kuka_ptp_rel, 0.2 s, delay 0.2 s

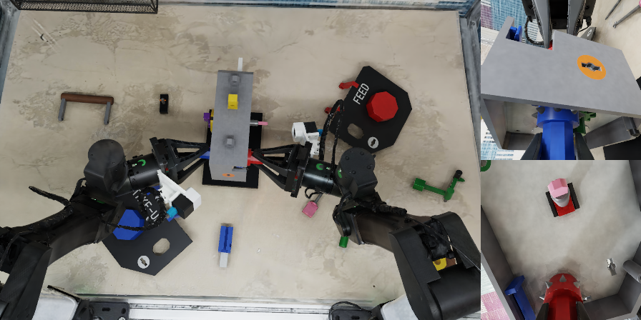R joints 20 98 28 64 -53 103, 304 -48 159, 29 95 -7, -32 2 -95, 22. L joints -20 90 27 50 46 83, 312 66 159, 40 -90 -15, -32 2 -95, 22. Camera 33 -11 1002, 30 0 -95, 3 -100 1

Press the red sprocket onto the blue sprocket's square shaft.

R: PTP_REL {A1 0.96, A2 0.56, A3 0.34, A4 0.79, A5 -0.11, A6 0.64}
R: GRIP(19.4)
L: PTP_REL {A1 -0.55, A2 -0.24, A3 0.11, A4 -0.34, A5 0.36, A6 0.05}
L: GRIP(19.1)
